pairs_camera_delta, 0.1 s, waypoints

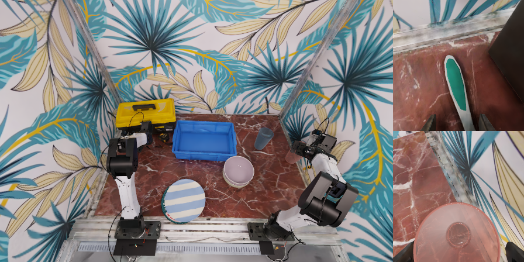R 575 100 880, 29 -5 96, 90 34 -25, 94. L -392 87 1024, -67 21 71, 32 -79 53, 42. Camera 886, 1 -62 -79

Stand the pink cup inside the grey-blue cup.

R: position x=+3 y=-3 z=+12 rotation rx=+1.0 ry=+0.9 rz=+0.1 | L: position x=-2 y=-5 z=+11 rotation rx=+1.1 ry=+2.1 rz=+0.3 grip=-1
